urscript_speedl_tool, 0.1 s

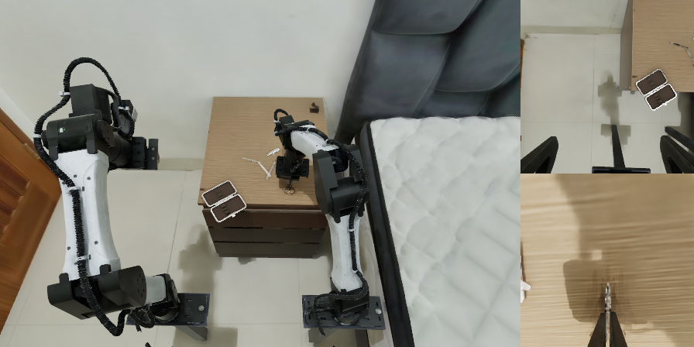R 95 873 554, -1 100 0, 99 1 -12, 4. L -293 582 432, -1 88 47, 100 0 1, 94. Camera 1374, 0 83 56, 100 0 0

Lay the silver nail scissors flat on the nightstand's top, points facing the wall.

speedl(in_tool([0.000, 0.000, 0.000, 0.00, 0.00, 0.00]), a=5) # right
rq_move(255) # right
speedl(in_tool([0.000, 0.000, 0.000, 0.00, 0.00, 0.00]), a=5) # left
rq_move(0) # left
